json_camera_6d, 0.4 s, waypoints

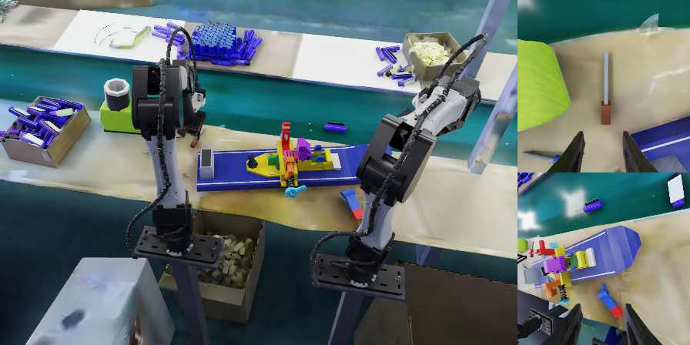R 336 -81 1123, -35 18 92, 86 45 24, 46. L -199 -107 1335, 4 51 86, 95 26 -20, 41. Camera 970, 0 -67 -74
{"right": {"position": [0.336, -0.081, 1.123], "rotation": [0.370, -0.876, 0.311, 0.862, 0.448, 0.236], "gripper": 0.046}, "left": {"position": [-0.199, -0.107, 1.335], "rotation": [0.323, -0.819, 0.474, 0.946, 0.257, -0.199], "gripper": 0.041}}

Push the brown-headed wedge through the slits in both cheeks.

{"right": {"position": [0.336, -0.081, 1.123], "rotation": [0.370, -0.876, 0.311, 0.862, 0.448, 0.236], "gripper": 0.046}, "left": {"position": [-0.195, -0.093, 1.360], "rotation": [0.321, -0.816, 0.480, 0.946, 0.248, -0.211], "gripper": 0.041}}
